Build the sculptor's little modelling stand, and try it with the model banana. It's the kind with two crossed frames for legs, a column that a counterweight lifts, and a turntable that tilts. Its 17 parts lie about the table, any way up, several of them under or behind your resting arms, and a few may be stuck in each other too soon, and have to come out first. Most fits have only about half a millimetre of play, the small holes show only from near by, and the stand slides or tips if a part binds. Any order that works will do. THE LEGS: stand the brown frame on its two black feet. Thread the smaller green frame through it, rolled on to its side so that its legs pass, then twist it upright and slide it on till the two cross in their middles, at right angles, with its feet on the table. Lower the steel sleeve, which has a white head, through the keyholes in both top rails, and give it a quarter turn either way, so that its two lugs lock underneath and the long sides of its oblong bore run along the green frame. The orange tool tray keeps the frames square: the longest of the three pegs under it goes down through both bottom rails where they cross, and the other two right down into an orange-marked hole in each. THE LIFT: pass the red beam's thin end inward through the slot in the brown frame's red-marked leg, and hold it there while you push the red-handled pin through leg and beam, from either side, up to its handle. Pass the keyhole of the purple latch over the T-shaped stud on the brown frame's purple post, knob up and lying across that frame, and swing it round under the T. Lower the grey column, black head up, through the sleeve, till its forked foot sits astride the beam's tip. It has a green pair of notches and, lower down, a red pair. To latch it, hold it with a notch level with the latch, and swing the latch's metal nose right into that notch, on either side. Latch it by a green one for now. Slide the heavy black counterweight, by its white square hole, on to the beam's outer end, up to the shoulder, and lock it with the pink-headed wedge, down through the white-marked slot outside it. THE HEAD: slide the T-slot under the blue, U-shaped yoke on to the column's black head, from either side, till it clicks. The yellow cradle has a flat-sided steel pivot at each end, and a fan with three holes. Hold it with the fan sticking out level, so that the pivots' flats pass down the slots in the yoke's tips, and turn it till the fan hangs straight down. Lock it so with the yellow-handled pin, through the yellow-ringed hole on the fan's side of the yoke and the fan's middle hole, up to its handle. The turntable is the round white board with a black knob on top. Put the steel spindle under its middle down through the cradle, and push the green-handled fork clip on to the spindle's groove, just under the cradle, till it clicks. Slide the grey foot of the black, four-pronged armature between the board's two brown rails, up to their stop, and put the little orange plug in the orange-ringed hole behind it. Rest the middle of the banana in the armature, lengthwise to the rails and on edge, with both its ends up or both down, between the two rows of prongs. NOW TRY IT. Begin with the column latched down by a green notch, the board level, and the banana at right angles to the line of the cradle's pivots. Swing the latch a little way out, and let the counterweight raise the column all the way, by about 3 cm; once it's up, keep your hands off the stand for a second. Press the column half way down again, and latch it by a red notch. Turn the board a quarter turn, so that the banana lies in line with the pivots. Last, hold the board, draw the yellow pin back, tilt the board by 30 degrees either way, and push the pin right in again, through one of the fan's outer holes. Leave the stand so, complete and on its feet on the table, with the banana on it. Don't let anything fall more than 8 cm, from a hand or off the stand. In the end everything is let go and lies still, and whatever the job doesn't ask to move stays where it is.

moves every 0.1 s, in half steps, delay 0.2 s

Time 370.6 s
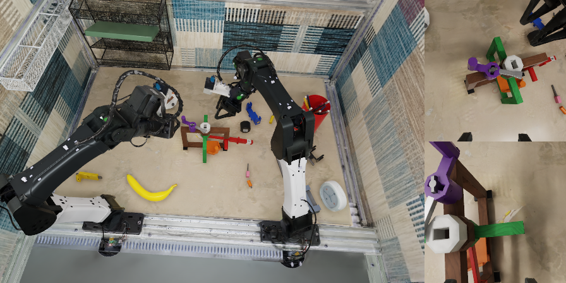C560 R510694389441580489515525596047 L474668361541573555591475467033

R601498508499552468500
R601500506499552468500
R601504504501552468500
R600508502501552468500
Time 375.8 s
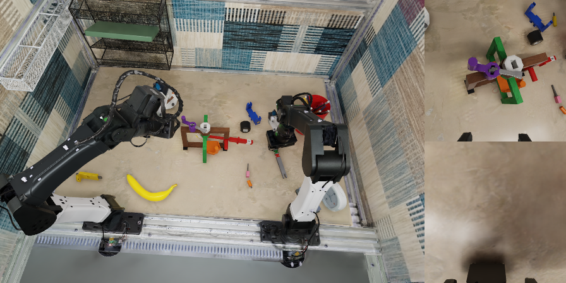C560 R569733376499600506598500520047 L474668361541573555591475467033

R496520496
R498520494
R498520494
R498516494
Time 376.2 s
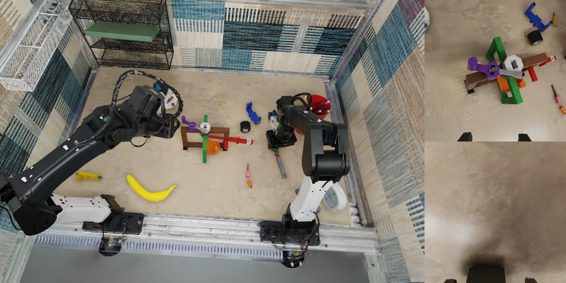C560 R569733377499600506598500520047 L474668361541573555591475467033

R496508496
R496502498
hold
hold
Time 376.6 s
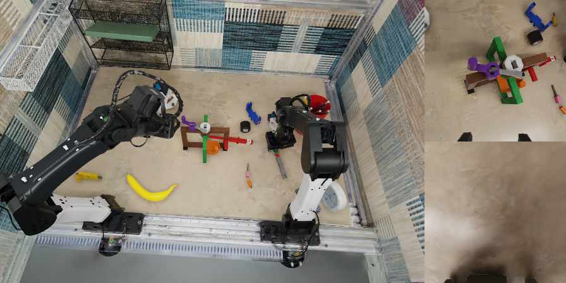C560 R569735376499600503598500520047 L474668361541573555591475467033

R500500500500500500460
R500502500500500500460
R500500500500500500473
R500500500500500500475
R500500500500500500475
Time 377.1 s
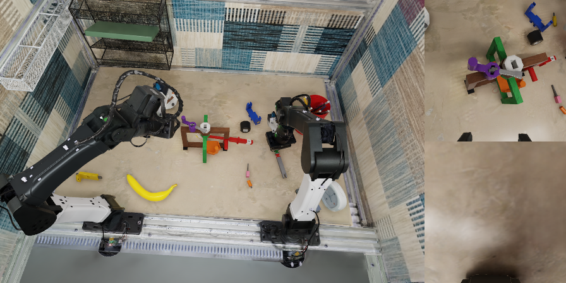C560 R569735376499600503598500520025 L474668361541573555591475467033

R500500500500500500475
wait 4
R500476498
R500452498
R481416516511498507490
R463382535521498514490
R444356551536496523490
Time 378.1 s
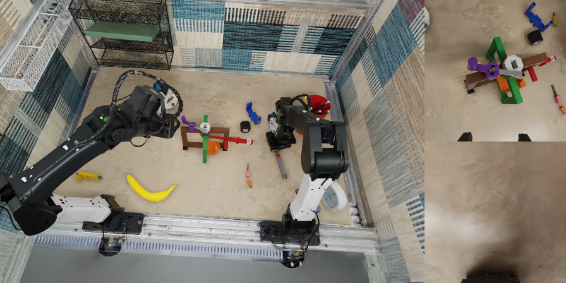C560 R569734375499600502598500520025 L474668361541573555591475467033

R428346554541494531490
R419354545541492535490
R417360541539492539490
R417366537539490541490
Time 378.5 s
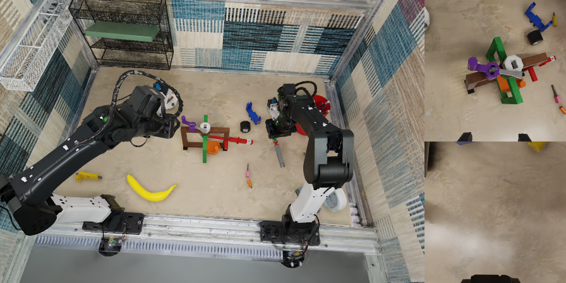C560 R563717383491598517597506522025 L474668361541573555591475467033

R417364537542488543490
R415366537544486545490
R415364539546484544490
R415366539548482544490
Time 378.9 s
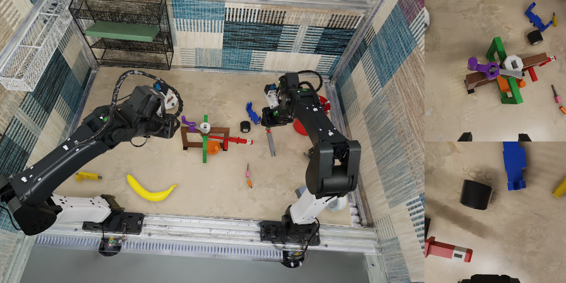C560 R553702387474591531595518527025 L474668361541573555591475467033

R415366539550480546490
R415368537552476546490
R417368535552474546490
R416374527552470544490
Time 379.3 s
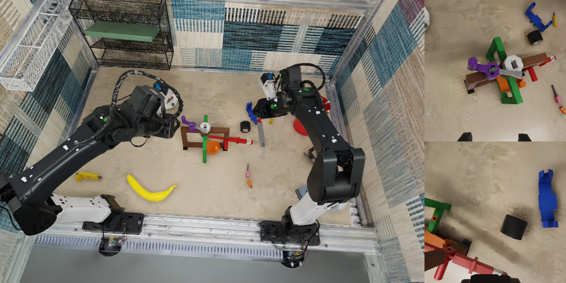C560 R543689391456579542588530536026 L474668361541573555591475467033

R417380521550468542490
R417388513549466540490
R418394507549464540490
R420400498551462538490
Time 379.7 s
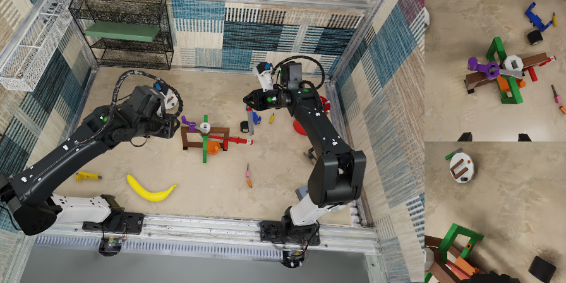C560 R533679396438562549577538551026 L474668361541573555591475467033

R421402492551460538490
R423406486553458536490
R424408480553456534490
R428418472553456530490
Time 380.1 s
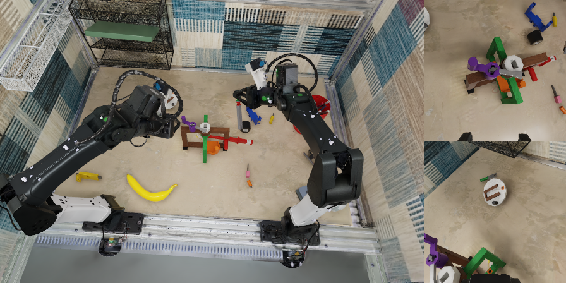C560 R523673396423543546562540567026 L474668361541573555591475467033

R429426468550454528490
R433442463546456524490
R439450463544458523490
R444458458542462519490
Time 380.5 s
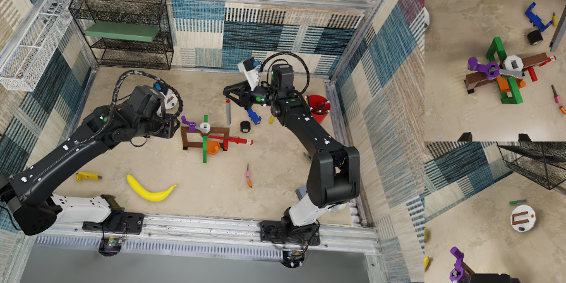C560 R514666393410525537544533584026 L474668361541573555591475467033

R450458456540464519490
R454460456537468517490
R458464457535470515490
R465468459533472513490
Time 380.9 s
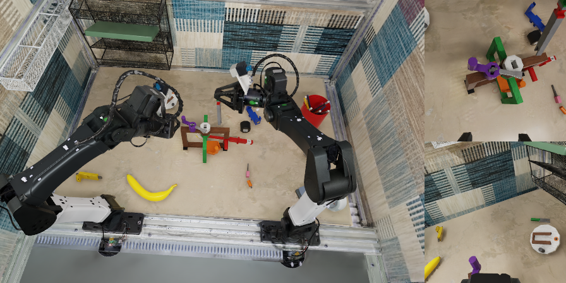C560 R506665388404513524527523593026 L474668361541573555591475467033

R469470462529474512490
R471474464527476510490
R475476466525480510490
R477480468523482508490
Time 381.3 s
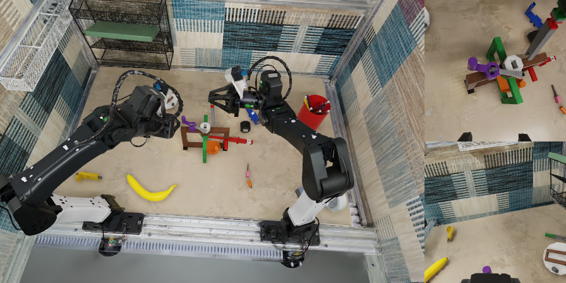C560 R501664384401507514515515598026 L474668361541573555591475467033

R482480471521484508490
R482480473519486507490
R482482473519486507490
R484484473517486507490
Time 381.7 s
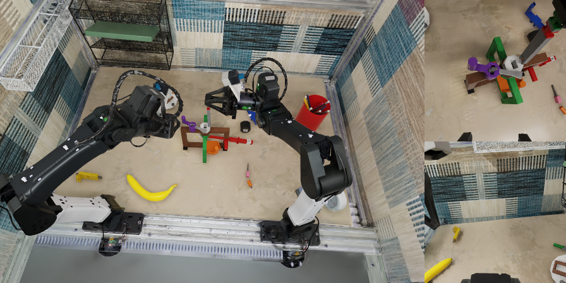C560 R499664381400503508508509599026 L474668361541573555591475467033

R486484479514488505490
R491484485512492505490
R493484487510494505490
R493484489510494503490
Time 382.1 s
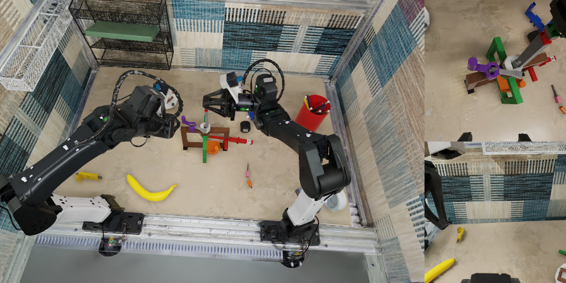C560 R497664379400502504504506600026 L474668361541573555591475467033

R495486488508494503490
R495486490508496503490
R495486492508496503490
R498488494506498502490
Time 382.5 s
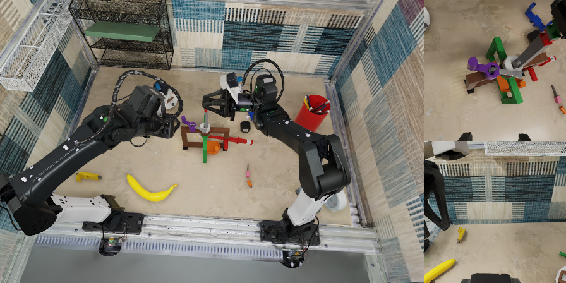C560 R497663378400501503503504600026 L474668361541573555591475467033

R498492496
R500494498
R500494500
R500494500
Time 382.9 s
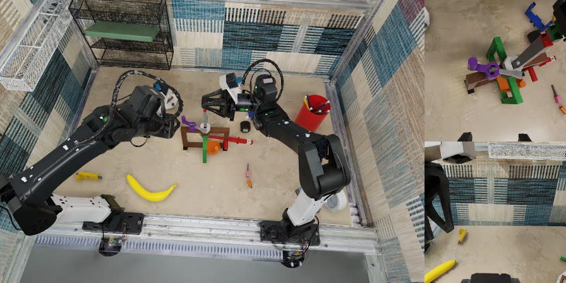C560 R496662377400500501501502600026 L474668361541573555591475467033

R500494500
R500494500
R500494500
R500494500
R500494500
R500494500
R500492500
R502492500
R502494500
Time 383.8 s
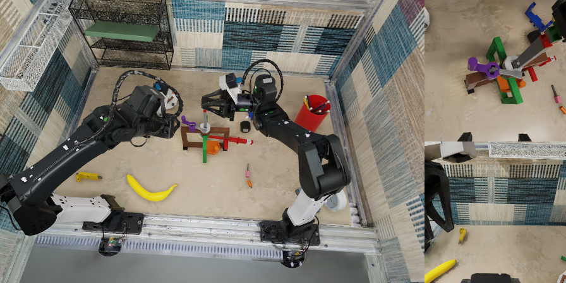C560 R496663377400501501501502600026 L474668361541573555591475467033

R502498500
R504502500502500504490
R504504500
R506506500504502506490
R506520500
